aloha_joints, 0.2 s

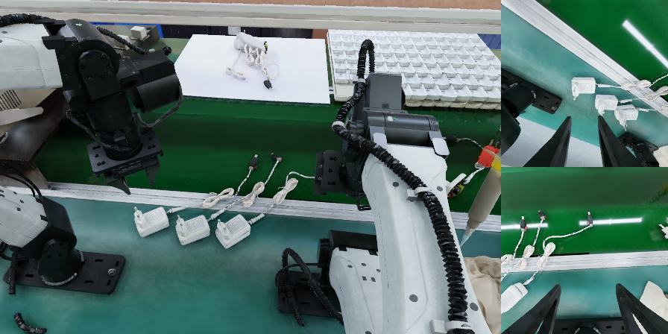R joints -3 31 34 -63 0 0, 155 -247 118, 50 -2 -87, -4 -100 0, 74. L joints -49 67 55 -78 -1 -83, 114 113 129, 2 2 -100, 55 -83 -1, 36. Camera -227 -126 554, 68 8 -73, 11 -99 -2
[-0.857, 1.178, 0.967, -1.362, -0.022, -1.444, 0.38, -0.045, 0.543, 0.591, -1.102, -0.003, 0.000, 0.79]

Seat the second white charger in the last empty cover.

[-0.857, 1.174, 0.969, -1.375, 0.002, -1.444, 0.38, -0.045, 0.543, 0.591, -1.102, -0.003, 0.000, 0.79]
